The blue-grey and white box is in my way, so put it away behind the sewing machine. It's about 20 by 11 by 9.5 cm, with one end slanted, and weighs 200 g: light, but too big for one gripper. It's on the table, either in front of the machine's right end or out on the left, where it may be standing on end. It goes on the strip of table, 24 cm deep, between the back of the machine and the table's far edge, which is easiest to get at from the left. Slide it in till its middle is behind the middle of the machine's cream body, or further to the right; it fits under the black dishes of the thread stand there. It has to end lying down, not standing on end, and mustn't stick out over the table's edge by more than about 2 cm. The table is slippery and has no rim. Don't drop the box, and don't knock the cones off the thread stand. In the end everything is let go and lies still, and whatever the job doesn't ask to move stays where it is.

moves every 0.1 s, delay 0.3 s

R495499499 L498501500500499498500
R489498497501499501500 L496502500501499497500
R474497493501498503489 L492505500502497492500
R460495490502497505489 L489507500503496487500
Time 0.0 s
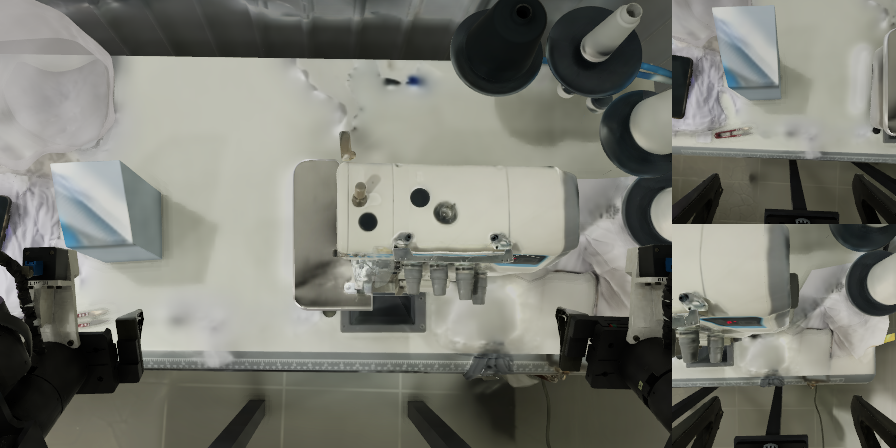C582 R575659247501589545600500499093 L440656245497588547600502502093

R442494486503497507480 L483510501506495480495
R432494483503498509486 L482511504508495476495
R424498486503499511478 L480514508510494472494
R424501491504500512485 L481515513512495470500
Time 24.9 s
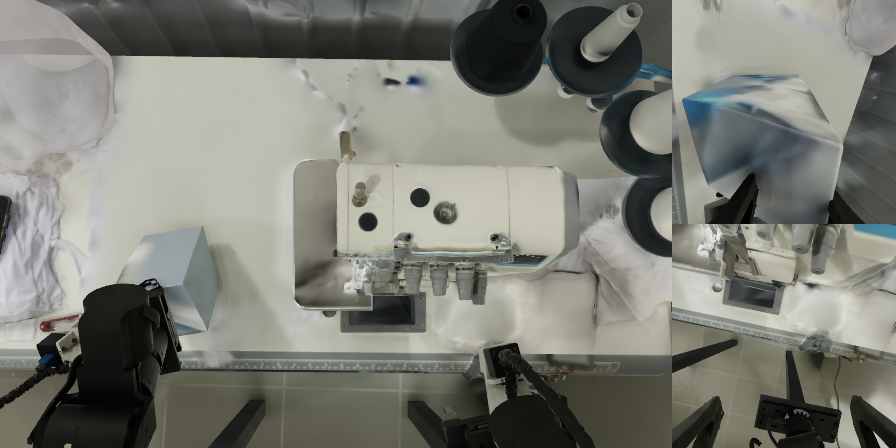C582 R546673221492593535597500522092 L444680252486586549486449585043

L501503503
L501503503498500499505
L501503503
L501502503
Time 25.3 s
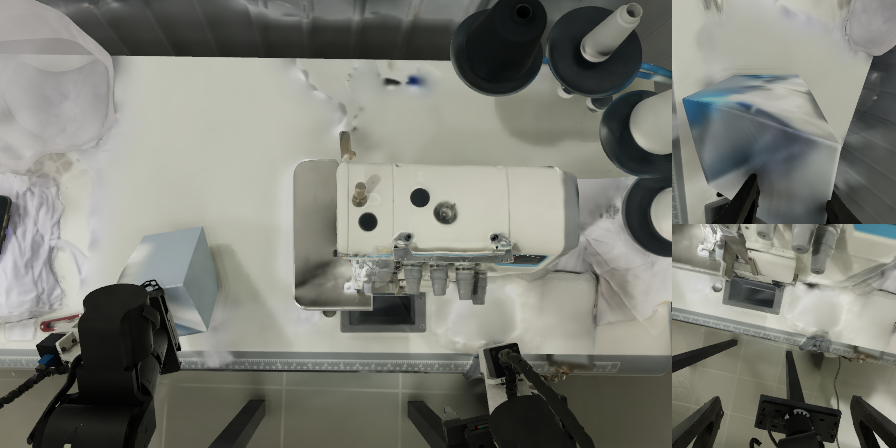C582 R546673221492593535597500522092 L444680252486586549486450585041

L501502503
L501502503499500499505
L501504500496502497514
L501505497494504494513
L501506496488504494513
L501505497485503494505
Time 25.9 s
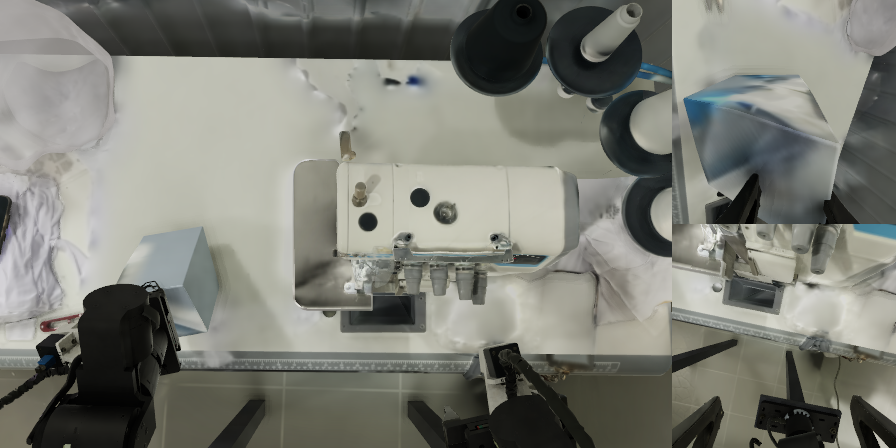C582 R546673221492593535597500522092 L444680252486587548486450585041

L502505497481503495509
L502503499481502495506
L501503500480501495507
L501500503481501495500
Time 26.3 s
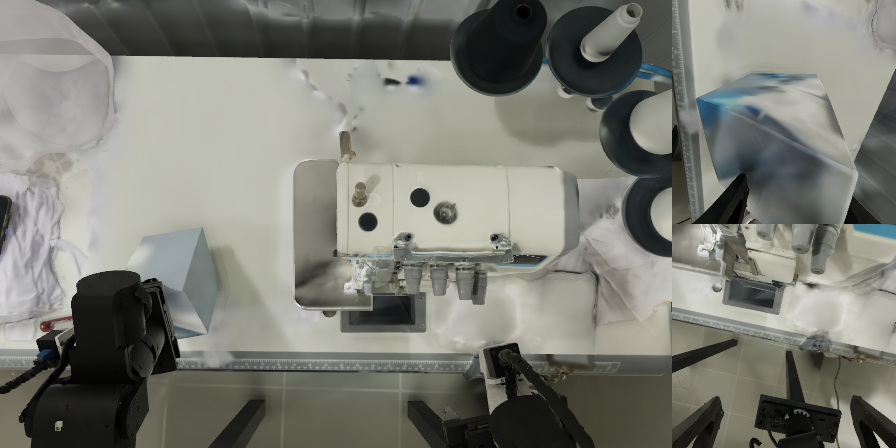C582 R546673221492593535597500522092 L444683251491594534485465592059

L500500505484501496500
L500498508488501497500
L499498507493501497479
L499498507498501498479
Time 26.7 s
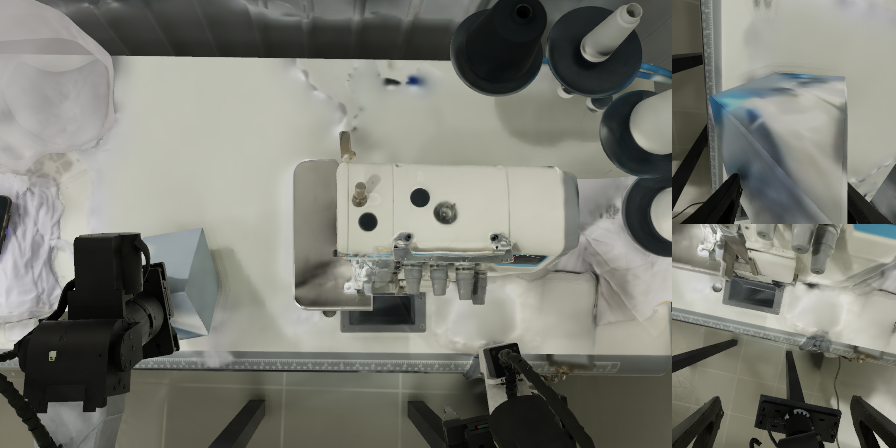C582 R546673221492593535597500522092 L444686253494599514484485598066

L500498505500501498484
L500498505501500498486
L500498505501500498486
L500498505501500498486
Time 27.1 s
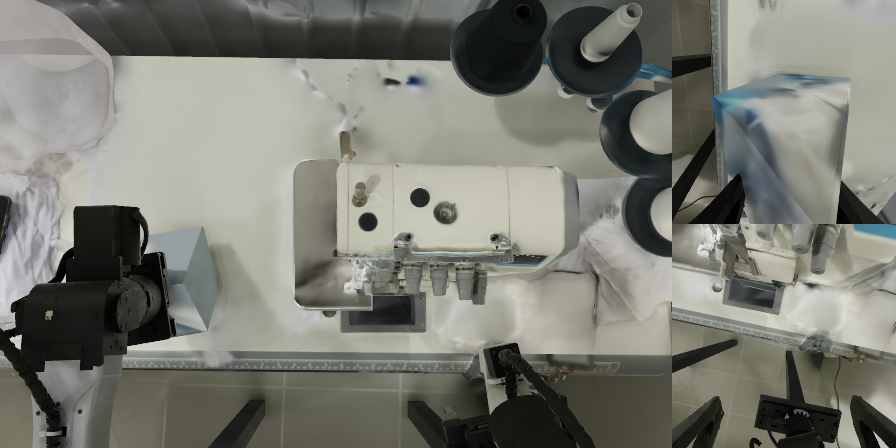C582 R546673221492593535597500522092 L444686254495600508484491598059

L500498505
L500498505
L500498505
L501498505
L501498504
L501498504
L501498504
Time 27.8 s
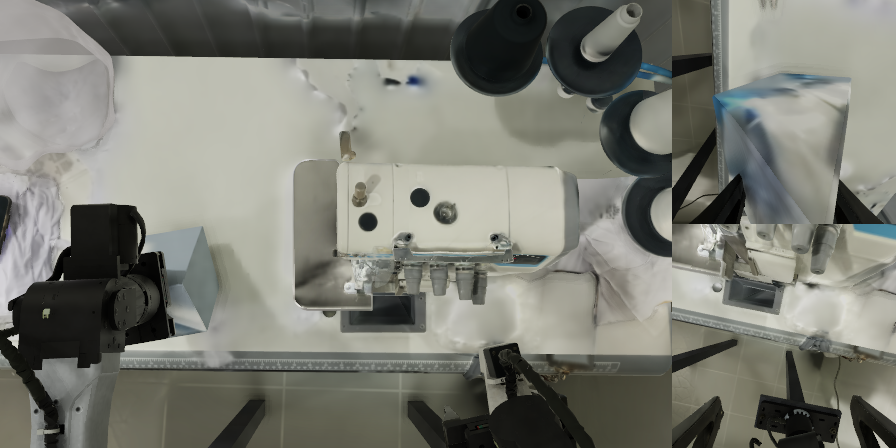C582 R546673221492593535597500522092 L443686254496600507484492598059

L501498504
L501498504
L500498504
L500498504
L500499504
L500499504
L500499504
L500499503
L500499503
L500499502
L500499502
L500499502
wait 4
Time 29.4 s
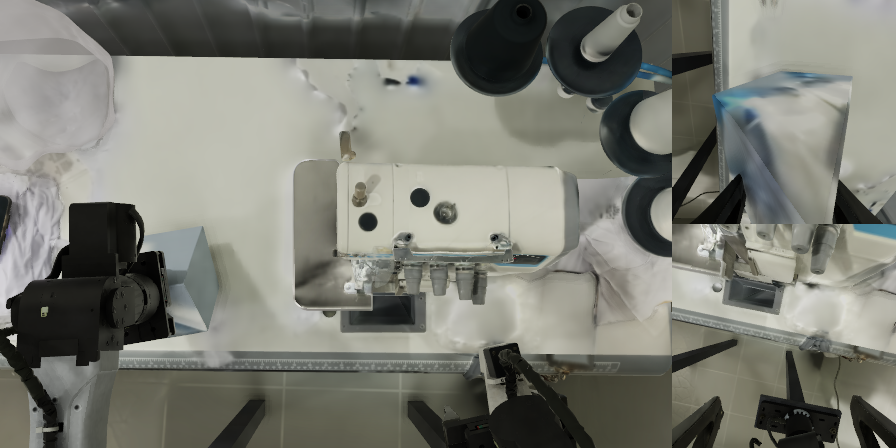C582 R546673221492593535597500522093 L444686254497600507484493598058

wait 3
L499493502
L499486502500500501490
L499481501
L499480497498500501489
L499485494498501501495
L500492493498501501500
L501498499501503502500
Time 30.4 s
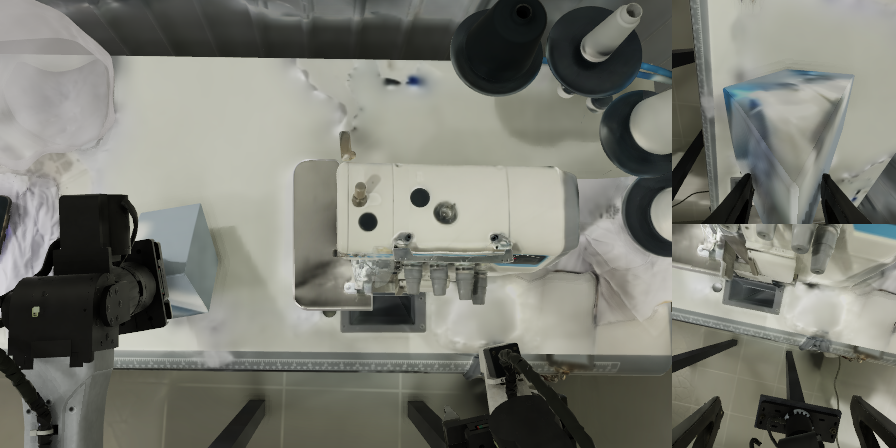C582 R546673221492593535597500522093 L444679261497598517484483597044

L500500500500500500500
L500500500500500500500
L500501494
L500502491496500500500
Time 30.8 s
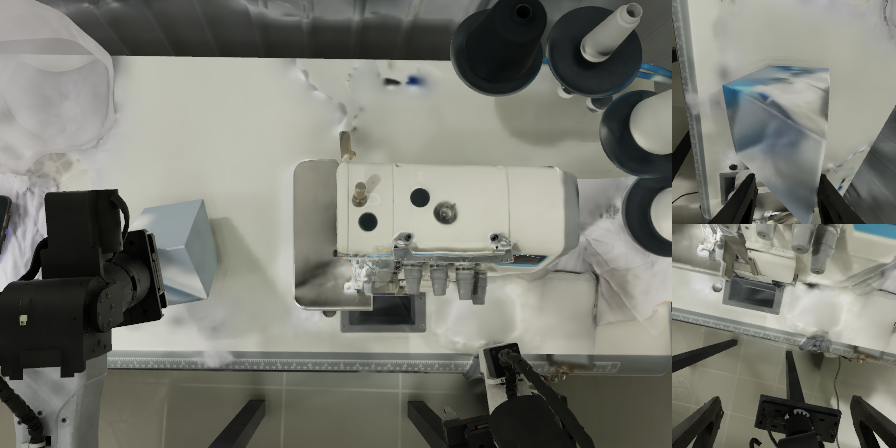C582 R546673221492593535597500522093 L444676263497597522484477596044

L500503489495500500500
L500503488494500500500
L500503487494500500500
L500504487494500500500
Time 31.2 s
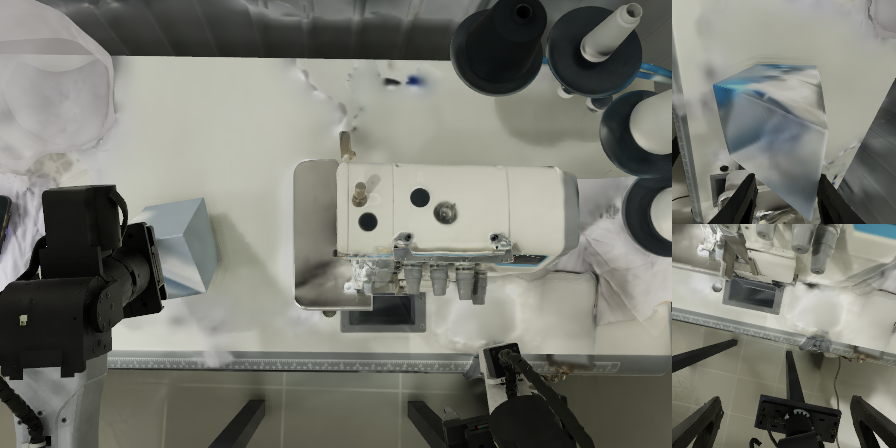C582 R546673221492593535597500522093 L443675265497596526484474595044

L500504487494500500500
L500504488494500500500
L500503490495500500500
L500502493497500500500
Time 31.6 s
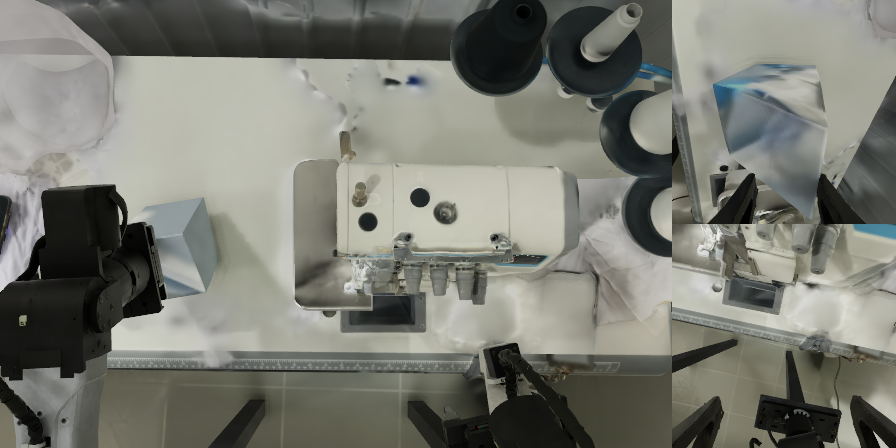C582 R546673221492593535597500522093 L443675265497597525484474595044

L500501497
hold
hold
hold
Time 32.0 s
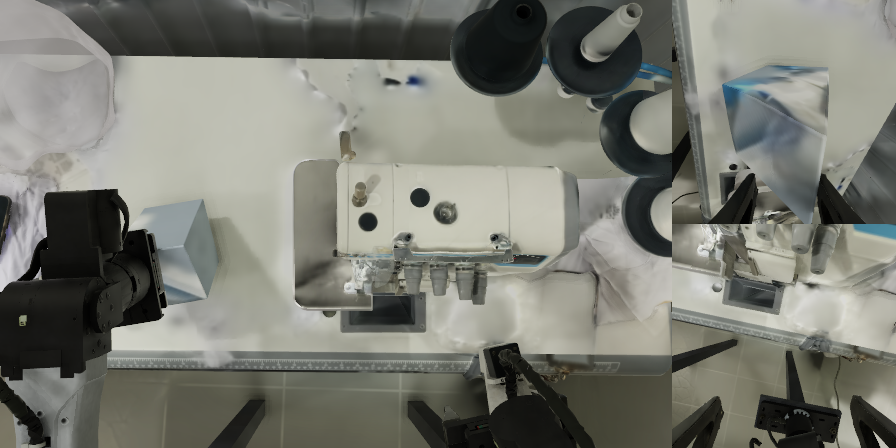C582 R546673221492593535597500522093 L444676262497598521484479596044

hold
L499505502499499503500
L497511503497498505500
L498515500494498503507
L498519498490499501507
L498519495488499500512
L499518492486499500508
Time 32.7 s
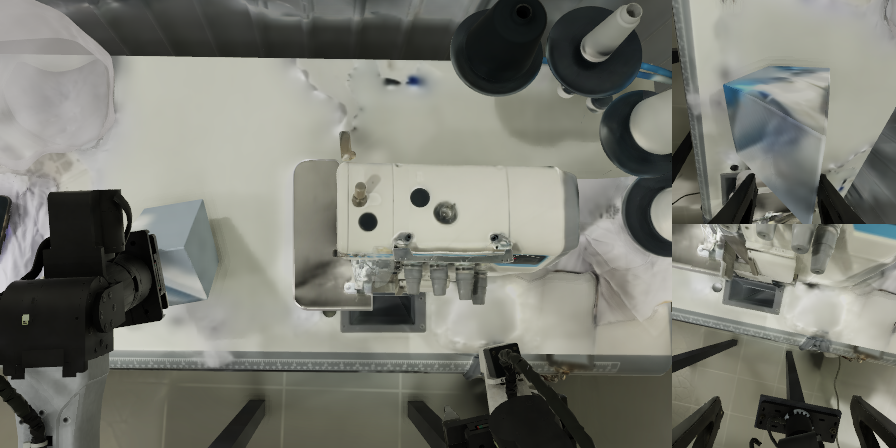C582 R546673221492593535597500522093 L444677262496598520485480597047

L500514492487500499510
L500512493487500499506
L500510494488500499507
L500509495488500499500
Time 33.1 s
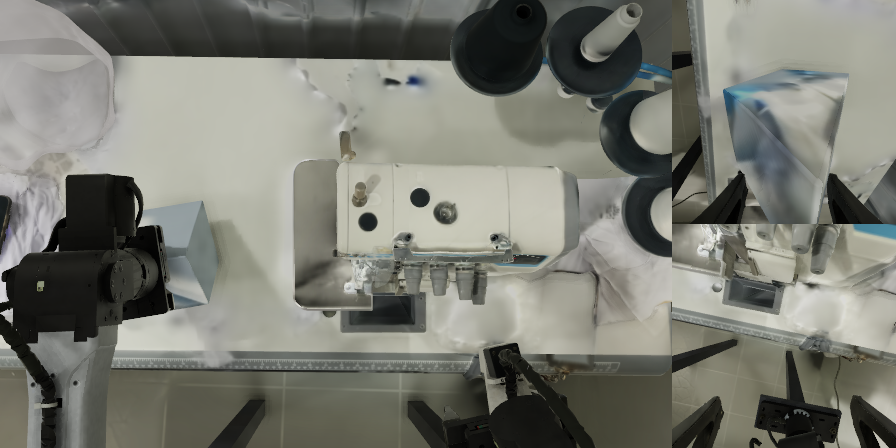C582 R546673221492593535597500522093 L444683262497600508484492598061

L499506496490500499500
L499504497492500499500
L498503499495500500495
L498502501497500500495
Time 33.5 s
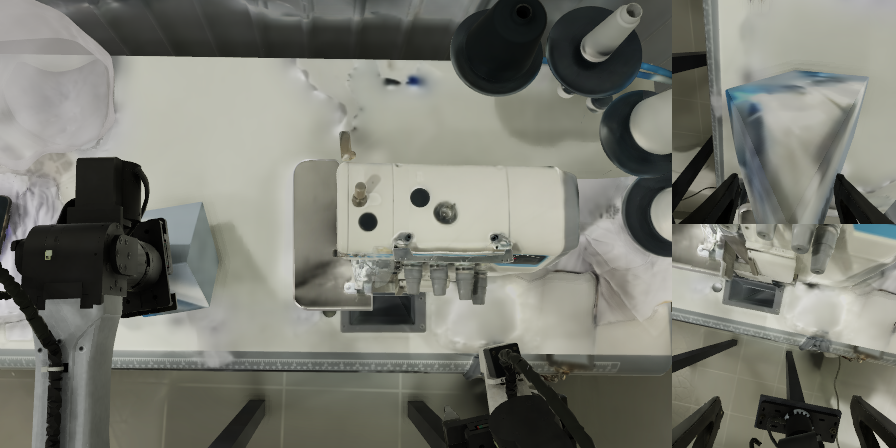C582 R546673221492593535597500522093 L444686262498600498484502599067

L498503501498500500495
L498503500498499500495
L498503499498499500495
L498503499498500500495
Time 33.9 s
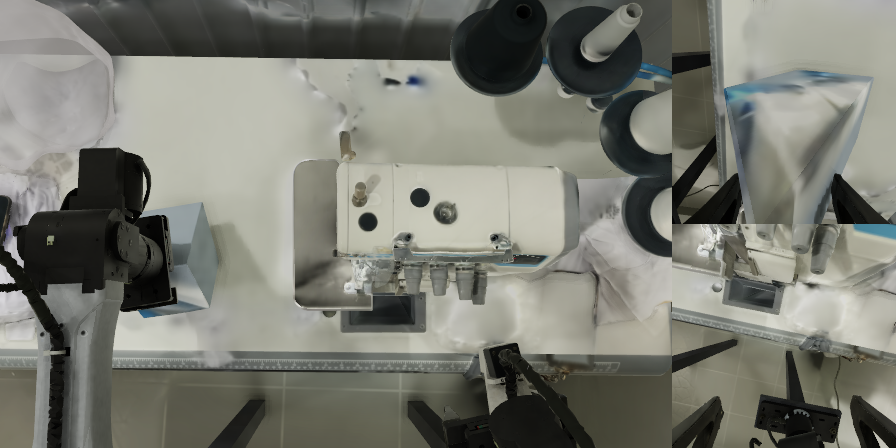C582 R546673221492593535597500522093 L444686263498600496484503599063

L498503499498500500495
L498503499498499500495
L498503499498500500495
L498503499498500500508
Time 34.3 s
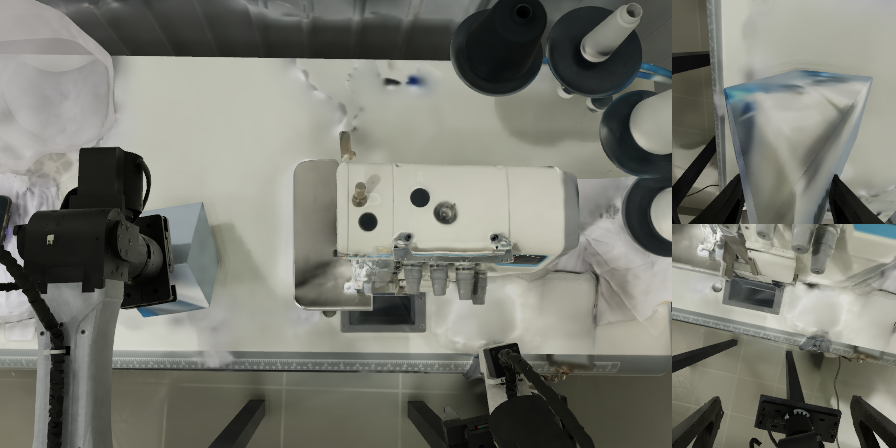C582 R546673221492593535597500522093 L444686263498600496484503599059

L498503499
L499503499
L499503498
L499503499
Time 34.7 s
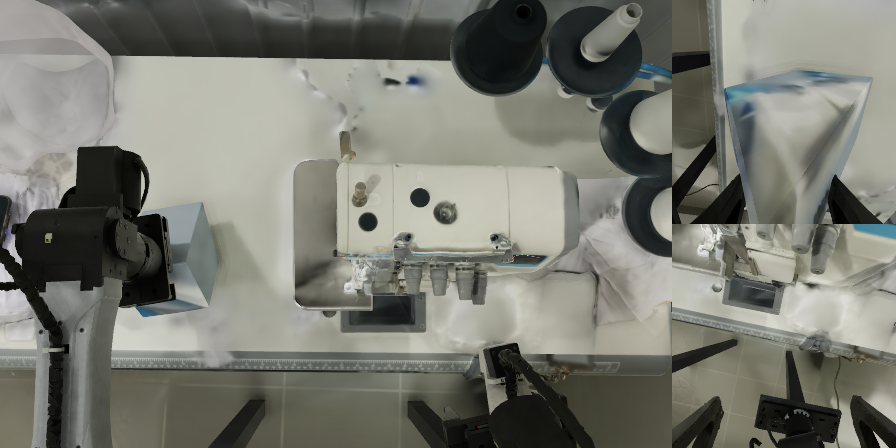C582 R546673221492593535597500522093 L444686263499600496484504599058

L499502499
L500502499
L500502499
L500502499
L500502499
L500502499
L501505497503500501500
L501508495508500502500
L502508489513500502500
L503507486516500503500
L503507484519499503500
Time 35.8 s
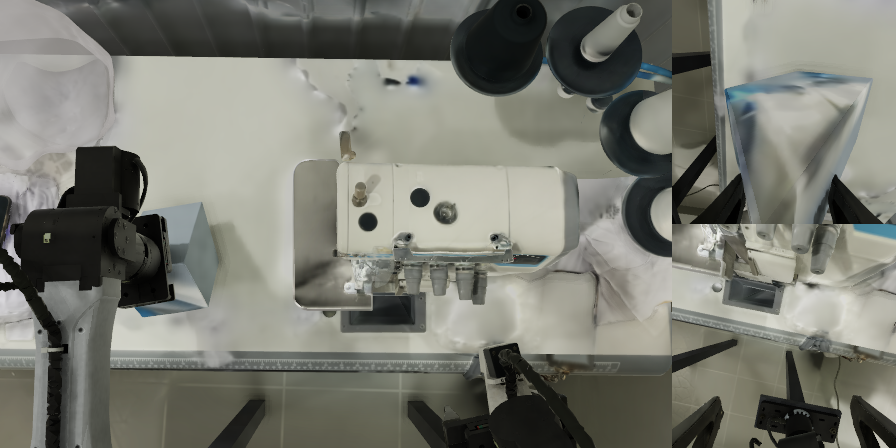C582 R546673221492593535597500522093 L444686262498600498484502599058

L503507482520499504500
L502508481521498504500
L503508481521498504500
L502508481522498503500
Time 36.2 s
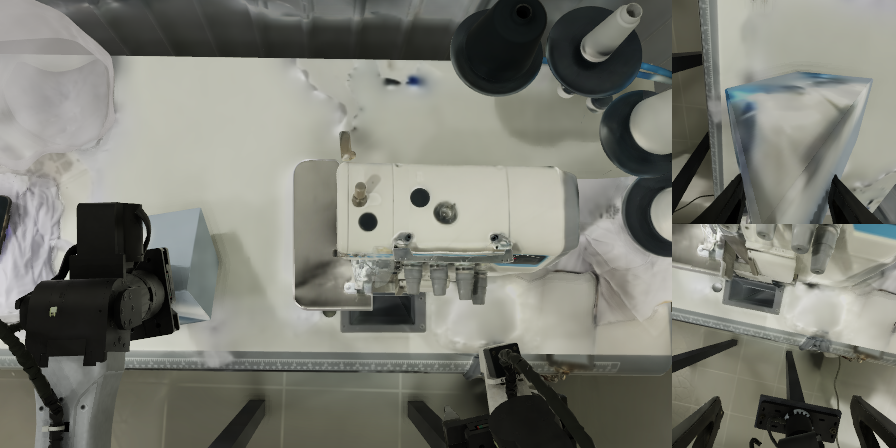C582 R546673221492593535597500522093 L445687255496599513485487598058

L502508482523498503500
L502508483523497503500
L502507486524497503500
L501507488525496503500
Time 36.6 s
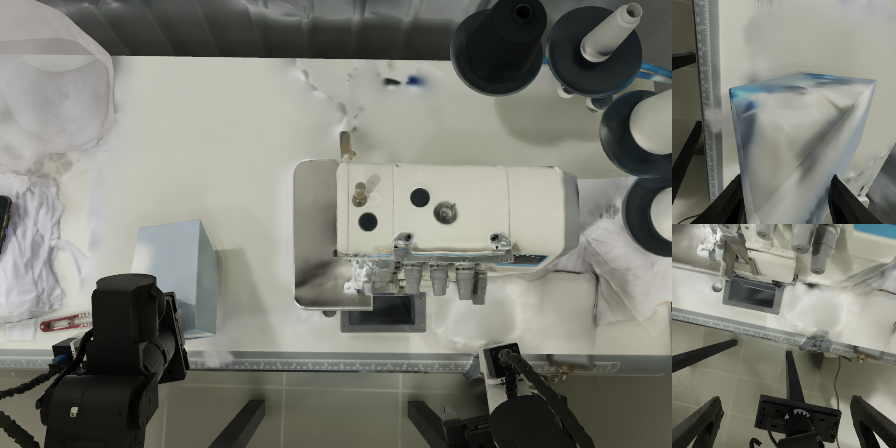C582 R546673221492593535597500522093 L446691243492594533486466593058

L500505490527496502500
L500501493528496501500
L500495498530496501500
L501491503530496500508
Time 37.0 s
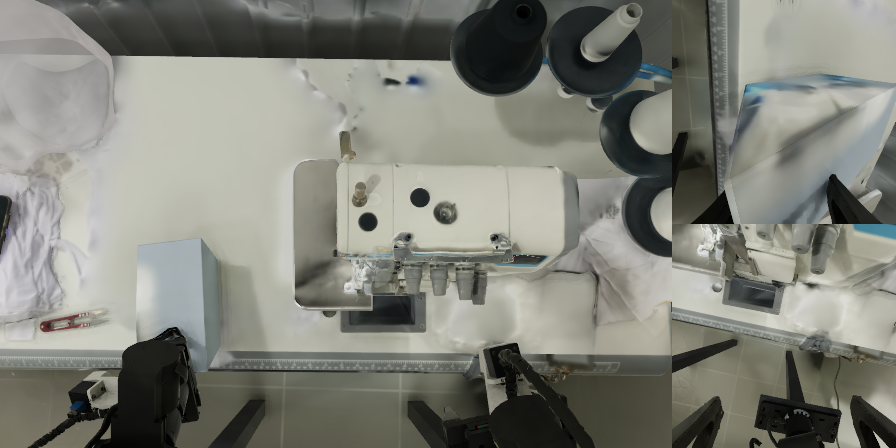C582 R546673221492593535597500522093 L448699232487588545489453588057

L502489506530496499500
L503486511530496498500
L500500500500500500508
L500500500500500500500
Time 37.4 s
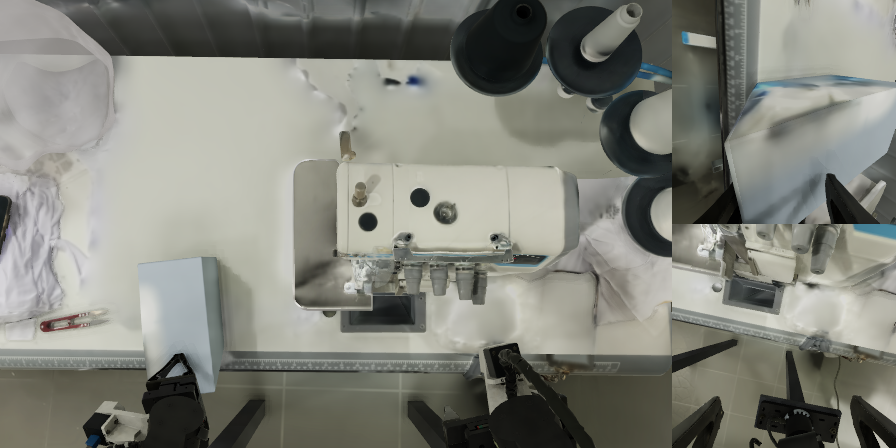C582 R546673221492593535597500522093 L449705226485578561492438578055

L501498501
L504498499504502498508
L504498499504502498500
L505498500503502497500
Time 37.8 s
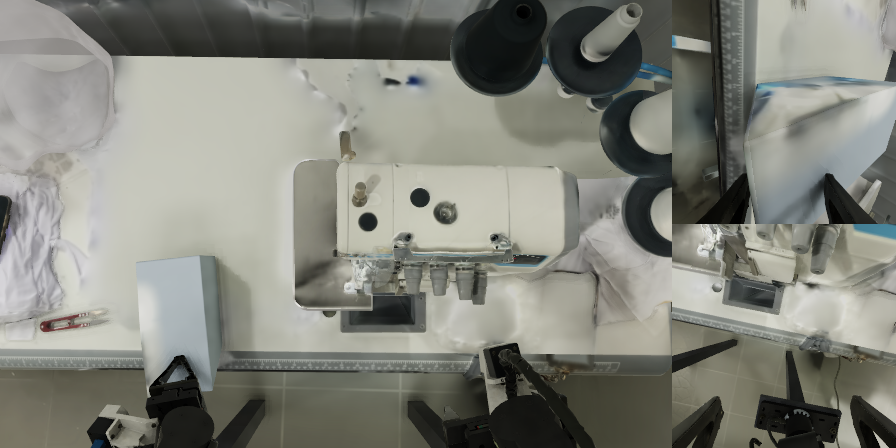C582 R546673221492593535597500522093 L448706226482576562492436576054

L505498500503502497508
L505498500503502497500
L504498500502502497500
L504498500502501497508
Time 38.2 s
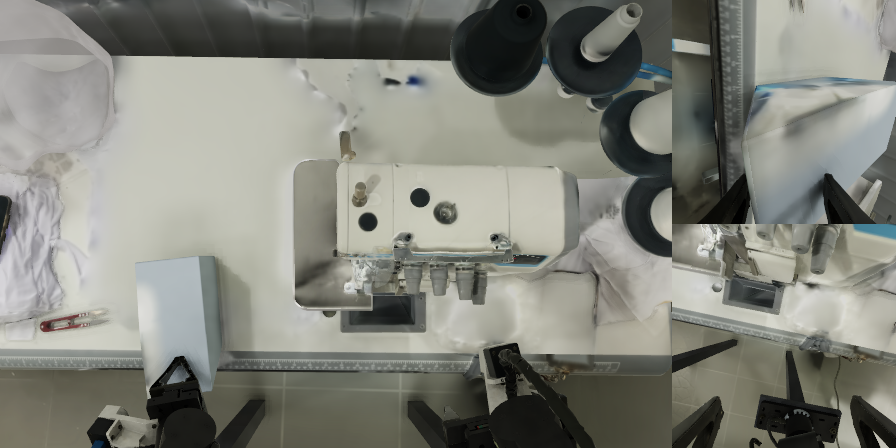C582 R546673221492593535597500522093 L448706225481576563493435576052

L503498501
L502498501
L501499501501501499508
L501499501
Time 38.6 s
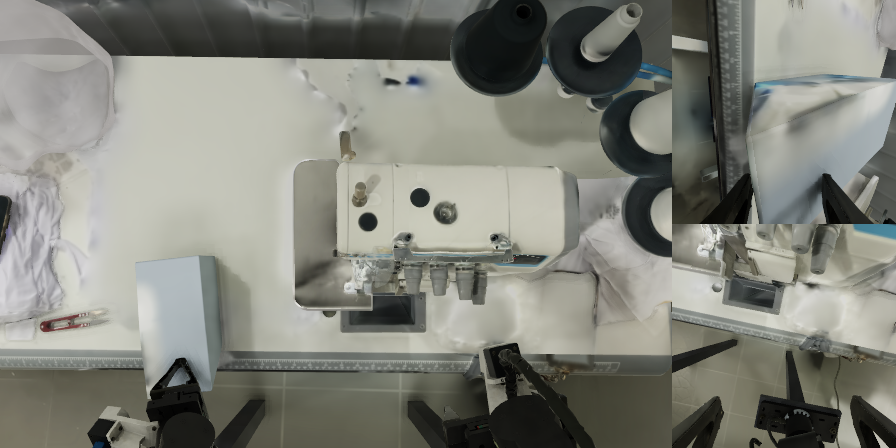C582 R546673221492593535597500522093 L448706225483575564493434575050

L501499501
L501499501500500501508
hold
L501497504501502499514
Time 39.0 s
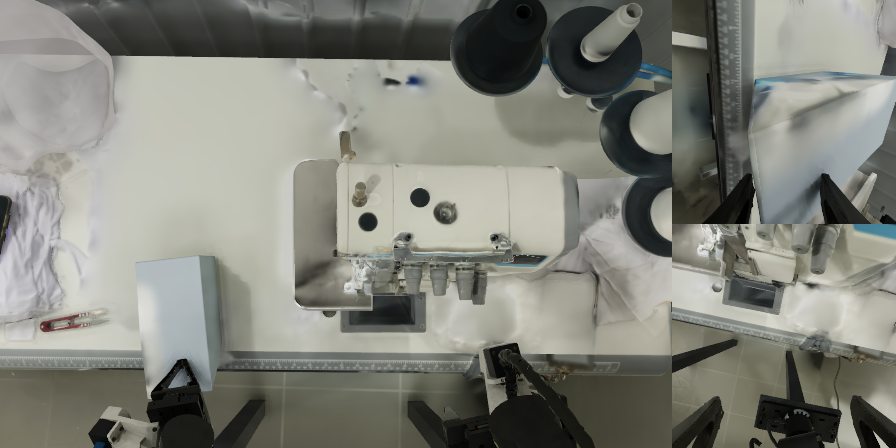C582 R546673221492593535597500522093 L449706225485575565492434575048

L503495508501504497515
L503493513502505496516
L503489518505505496508
L503484524508506496509
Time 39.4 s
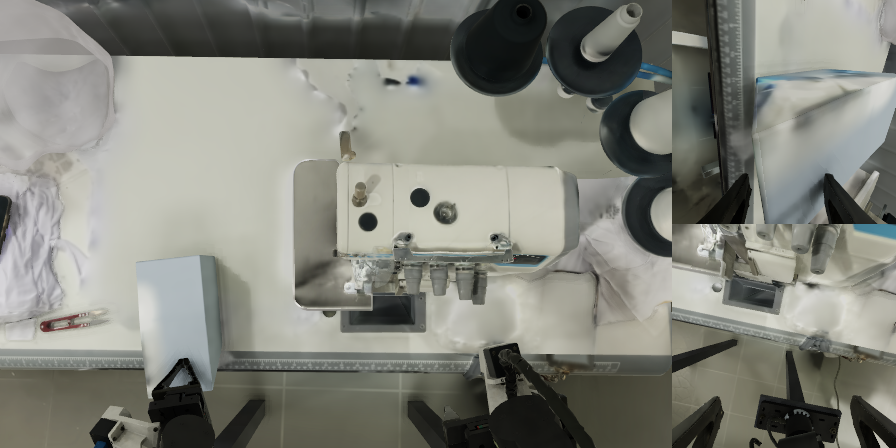C582 R546673221492593535597500522093 L449706225486576564493435575057

L503479529511507496505
L499477533513508497500
L496476536515508498500
L493475540516508500500
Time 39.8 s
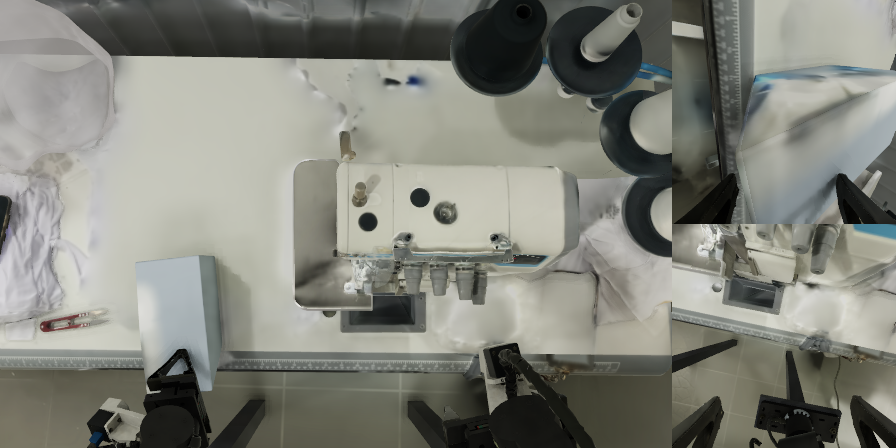C582 R546673221492593535597500522093 L449707227491577563492436577072

L492475544516508502500
L490475549517508503500
L489473552518507503500
L489471554518507503500
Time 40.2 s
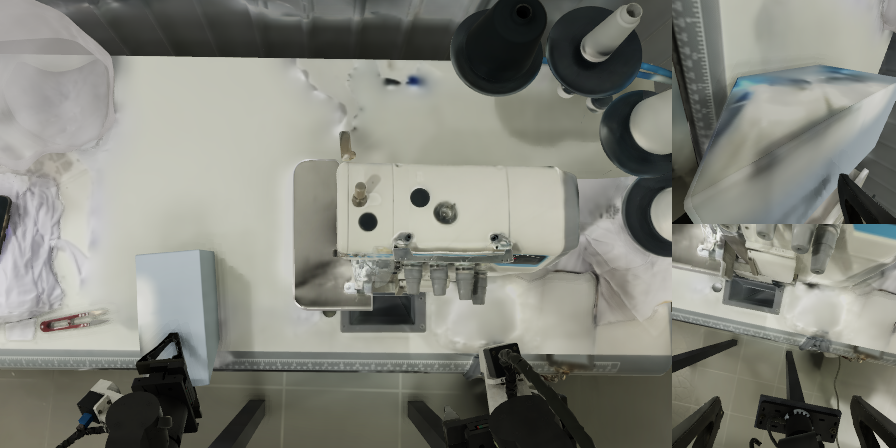C582 R546673221492593535597500522093 L445706234496575566493434574073

L490469555519506504500
L491468555519506504500
L491468553518505504500
L492471546516504504500
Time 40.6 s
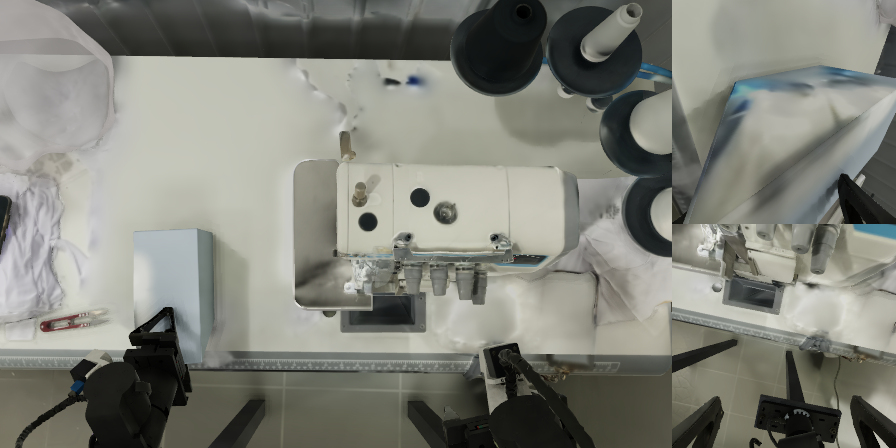C582 R546673221492593535597500522093 L443707242500573568496432573073

L493474541513503503500
L494478530511501503500
L494480525509500503500
L494480520509499503500
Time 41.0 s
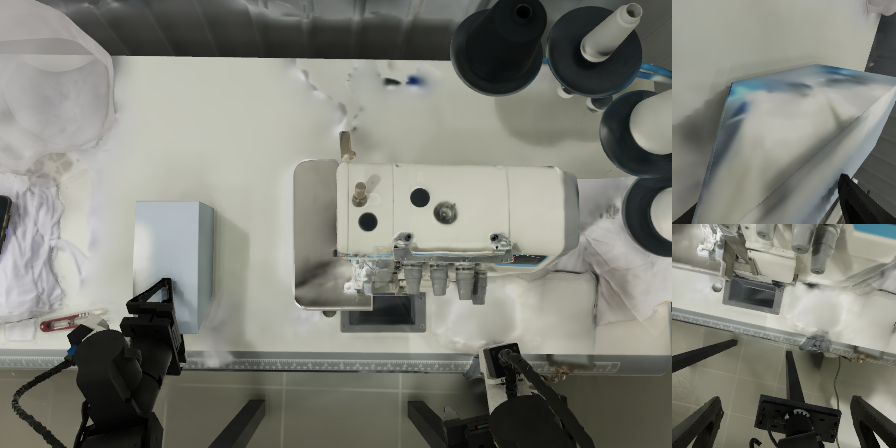C582 R546673221492593535597500522093 L442707252504571570500430571073

L494480518508499503500
L494480517508499503500
L494480516508499503500
L494480516508499503500
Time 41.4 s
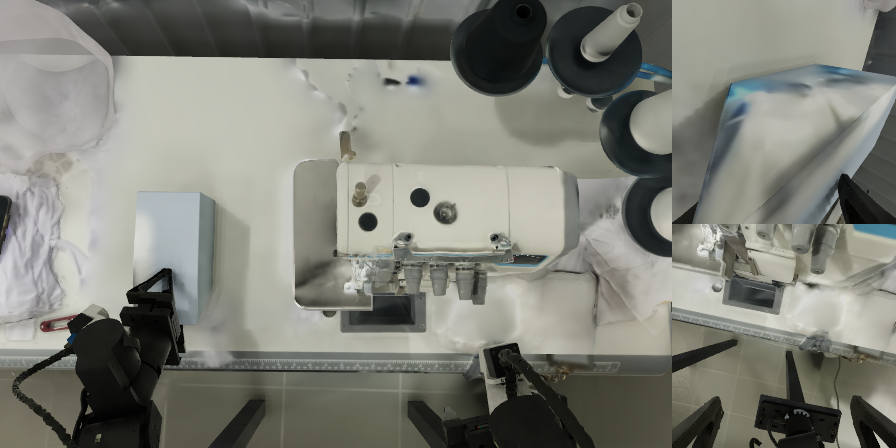C582 R546673221492593535597500522093 L442708255505570571501429570073

L494480516509499503500
L495480515508499503500
L495482513508499502500
L496487510506499502500
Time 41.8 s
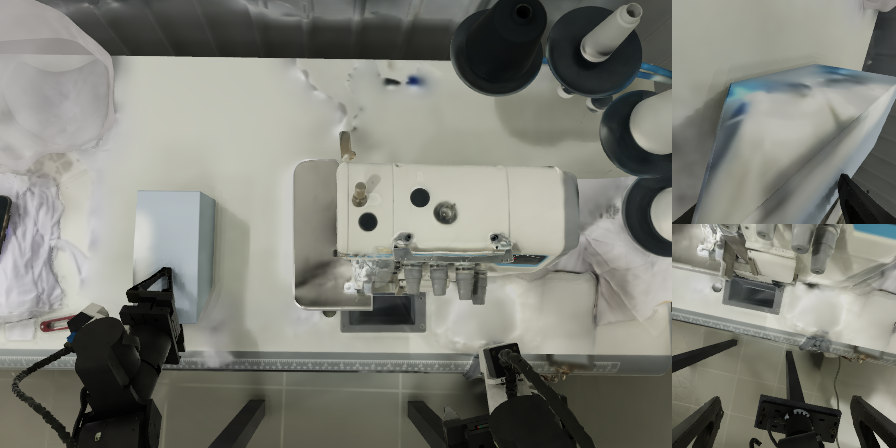C582 R546673221492593535597500522093 L441707255505570571501429570073

L498493505504500501500
L498498501
hold
hold
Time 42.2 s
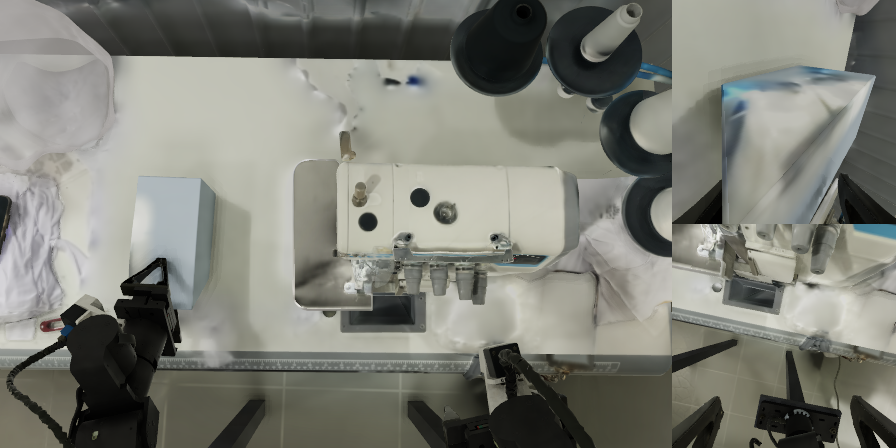C582 R546673221492593535597500522093 L441703259503565576502424565073

hold
hold
L501501499
L501502499
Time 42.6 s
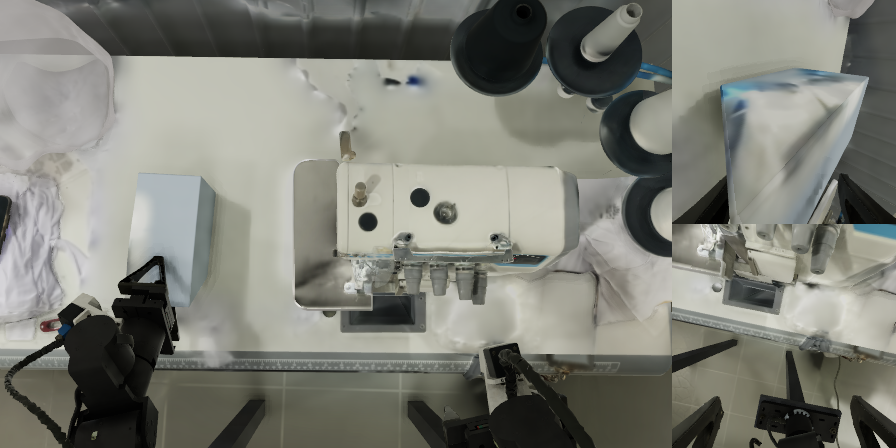C582 R546673221492593535597500522093 L440702259503565576503424565073

L501501499
L501502499
hold
L500504490499503503500
L500506482499506506500
L498510467500511512493
L499515456499515516493
L499518456501523526493
L501519460501530535500
L504523470501536543500
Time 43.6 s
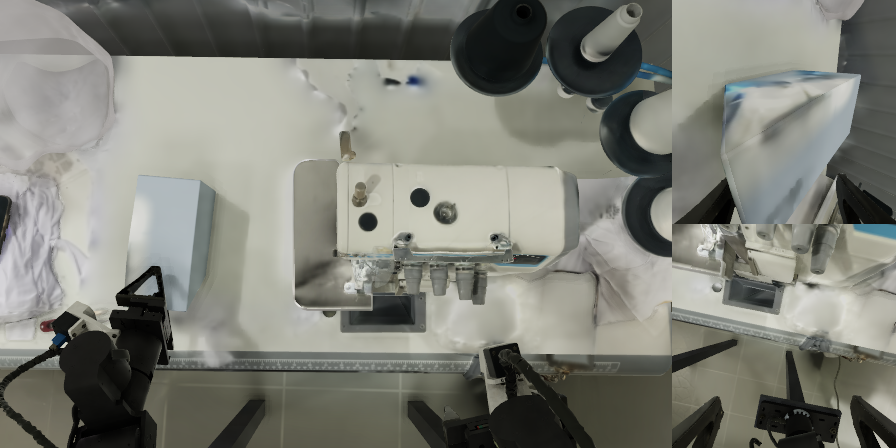C582 R546673221492593535597500522093 L438701252500561579514422561067

L507522477501539547500
L508519485503541550500
L506516489504541552500
L505514499506539553500
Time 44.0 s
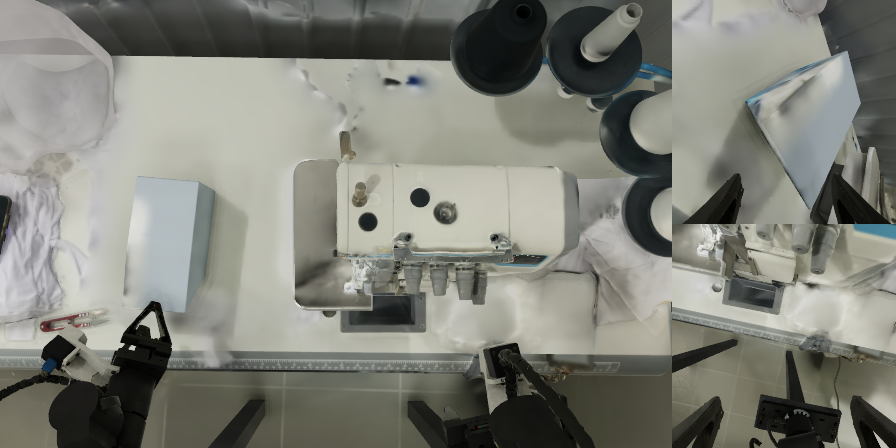C582 R546673221492593535597500522093 L438701244498555583552430548064

L504510509509538554500
L506511521508533545500
L507514530506528537500
L509512530503519523500
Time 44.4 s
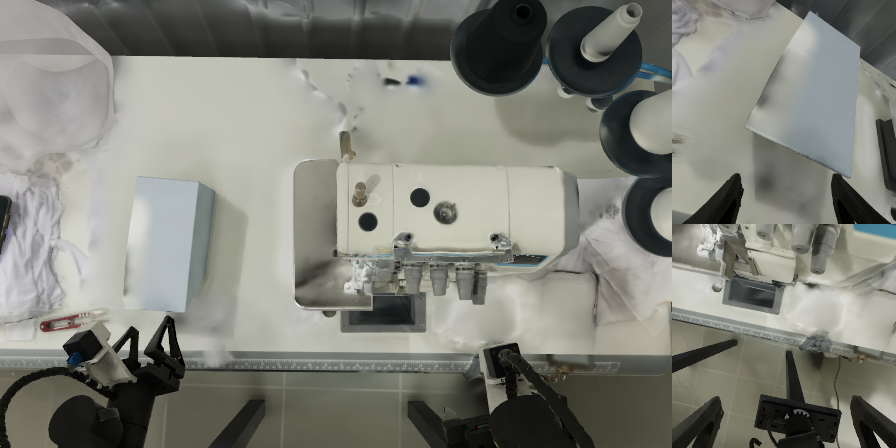C582 R546673221492593535597500522093 L439705242500552586592467520064

L508507528503512513500
L502498525504510507500
L497491527505511505500
L493492528504516504500
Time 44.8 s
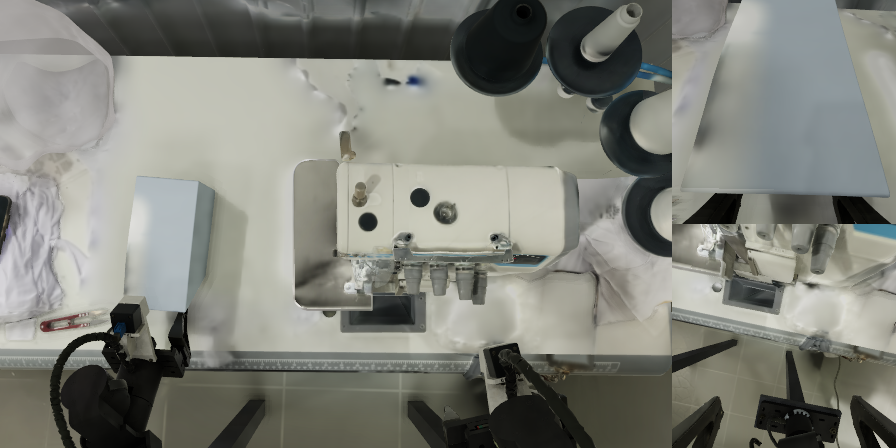C582 R546673221492593535597500522093 L443714248508555583600497493064

L492493528504520503500
L491493533504524503500
L492495537504527503500
L495496541505528505500
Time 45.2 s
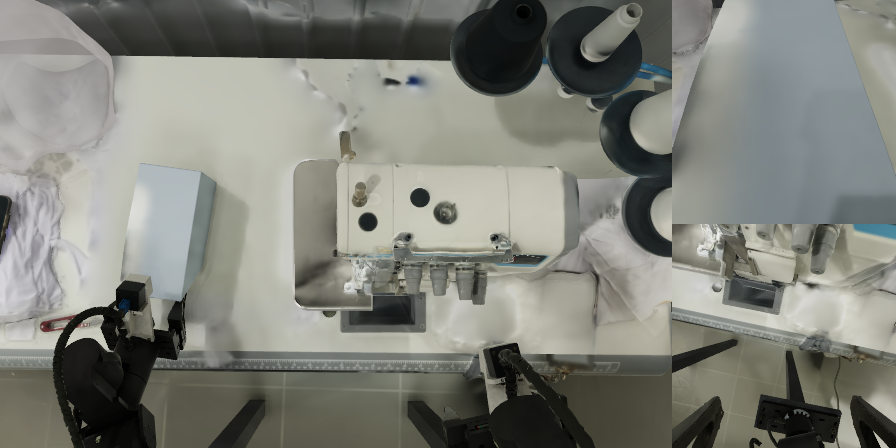C582 R546673221492593535597500522093 L440714255512555583599501485064

L499498542505528506500
L505500541505527507500
L509502542505526507500
L515503541505524506500
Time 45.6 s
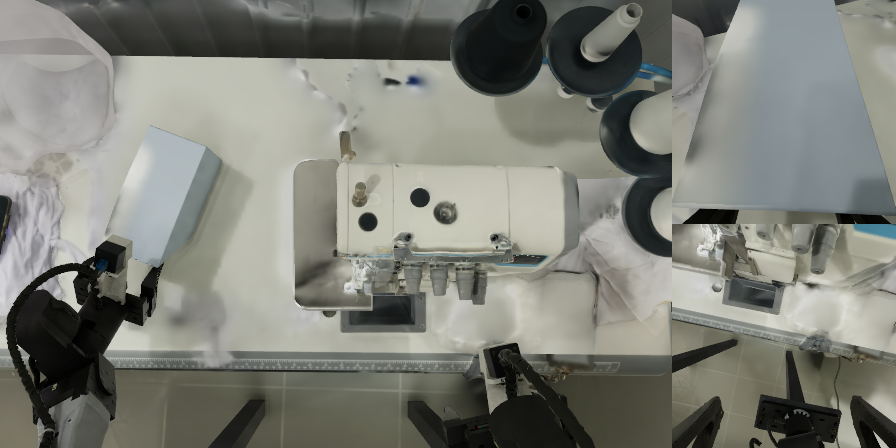C582 R546673221492593535597500522093 L432713268525553581593509465064

L521505541505524505500
L528506539505523503500
L531506539504522502500
L531506532503520501500
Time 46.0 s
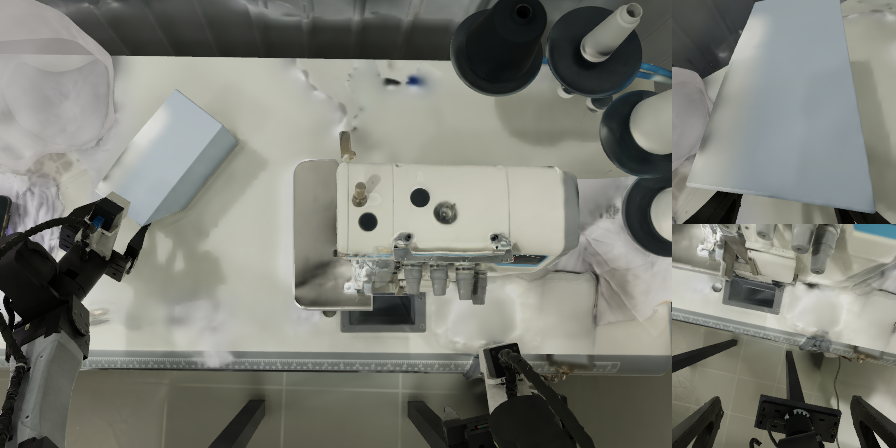C582 R546673221492593535597500522093 L428712284534551579583524449064

L530506527502518500500
L525508516500515498500
L520510508498511497500
L517512500496508496500
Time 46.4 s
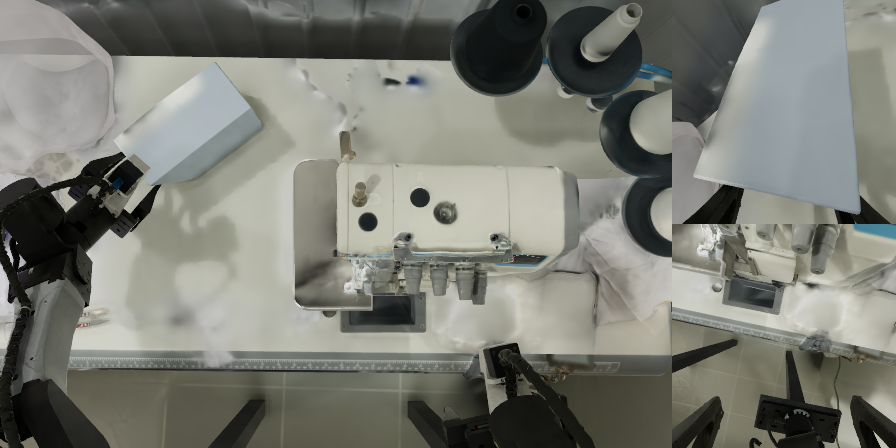C582 R546673221492593535597500522093 L433712300545548576568536437064

L515512496495506495500
L515511494495506494500
L515511494495506494500
L515511494495506494500
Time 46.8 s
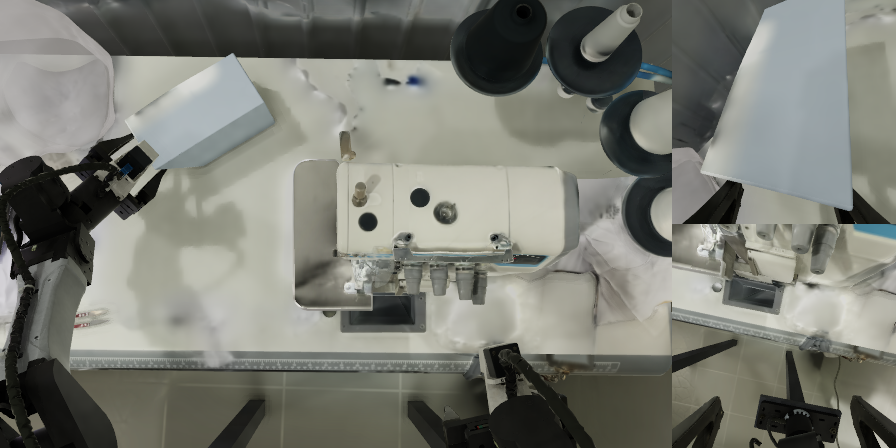C582 R546673221492593535597500522093 L434712304548547575564539434064

L515511494495505494500
L513510494495504495500
L509507495496503496500
L505503497498501498500
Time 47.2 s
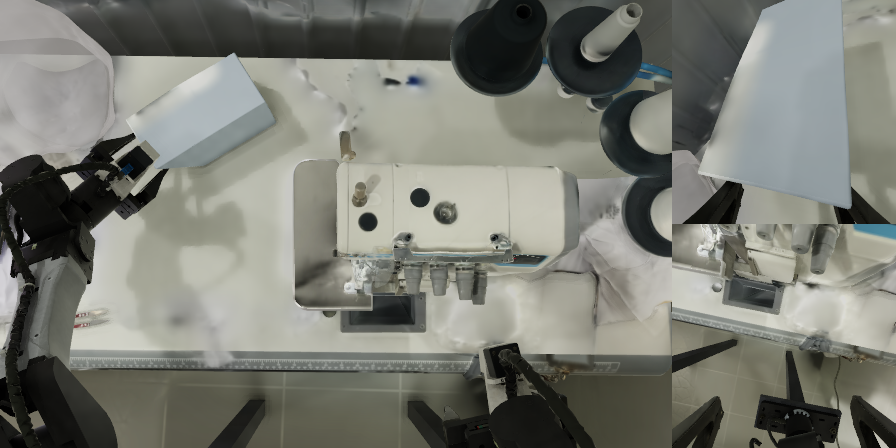C582 R546673221492593535597500522093 L435712304549547573564538433064

hold
hold
hold
hold
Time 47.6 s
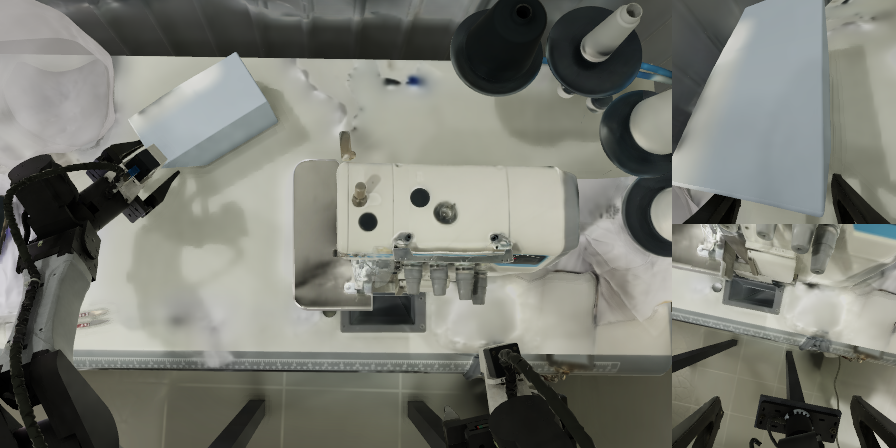C582 R546673221492593535597500522093 L438714302554547570563533429064

L493499503502498501500
L487498505504496502500
L488498513505493503500
L490499521507490504500
L498501523506493504500
L504503522504496504500
L508502523504501504500
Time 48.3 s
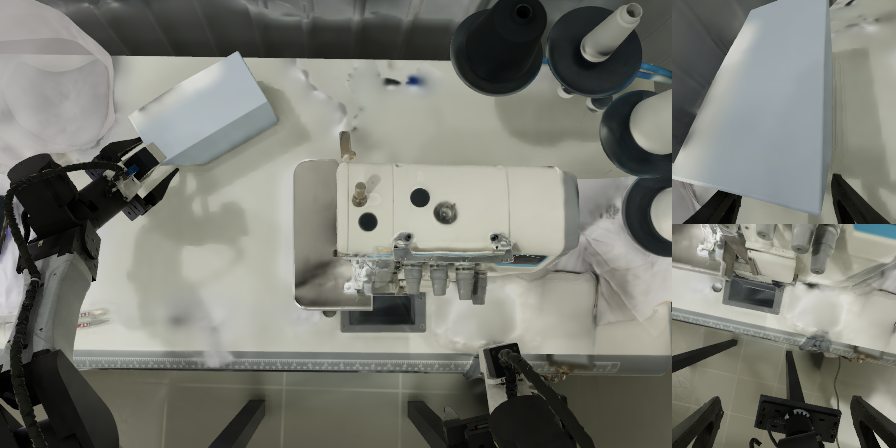C582 R546673221492593535597500522093 L437713304552546572564535431064

L508498526506504504500
L511497529507507504500
L515498528507511504500
L522500528507515504500
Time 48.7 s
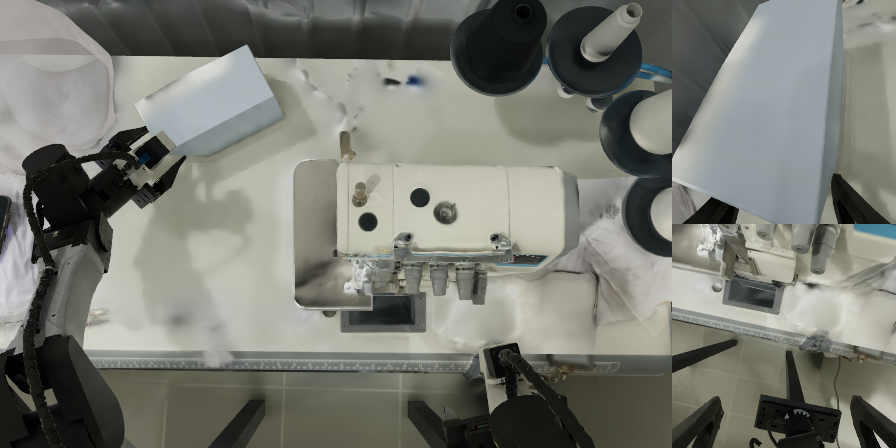C582 R546673221492593535597500522093 L440715310552544573563538432064

L528501527506517503500
L534502524504519502500
L538502522502520501500
L540501519501519500500
